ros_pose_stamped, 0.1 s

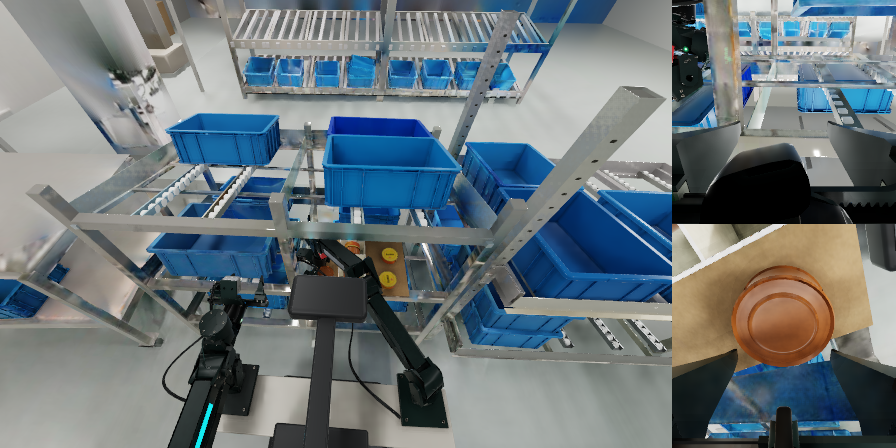R 440 71 -12, 5 11 -99, -91 41 0, 83. L 245 255 259, 100 -3 -9, 3 100 -1, 84. Camera -113 -30 951, 65 3 -76, 5 -100 0
right_pose: {position: {x: 0.4397, y: 0.0706, z: -0.0119}, orientation: {x: -0.543, y: 0.837, z: 0.034, w: 0.050}}
right_gripper: {position: 0.0832}
left_pose: {position: {x: 0.2448, y: 0.2550, z: 0.2590}, orientation: {x: 0.009, y: 0.738, z: -0.014, w: 0.675}}
left_gripper: {position: 0.0838}

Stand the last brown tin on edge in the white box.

right_pose: {position: {x: 0.4364, y: 0.0604, z: -0.0159}, orientation: {x: -0.514, y: 0.857, z: 0.021, w: 0.032}}
right_gripper: {position: 0.0838}
left_pose: {position: {x: 0.2448, y: 0.2550, z: 0.2591}, orientation: {x: 0.009, y: 0.738, z: -0.014, w: 0.675}}
